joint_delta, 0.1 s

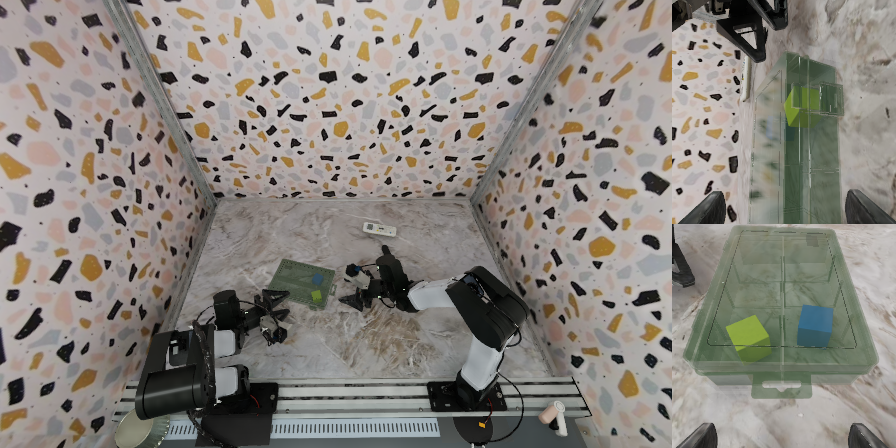R joints 34 105 42 27 -35 -21, 294 16 52, 22 85 -48, 96 -27 -2, 73. L joints 10 77 5 34 60 107, 242 200 67, 55 -78 -30, -40 8 -91, 68. Camera -129 50 868, 65 -1 -76, -1 -100 0

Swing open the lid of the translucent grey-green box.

R512546518538514511499 L466634501721459454499
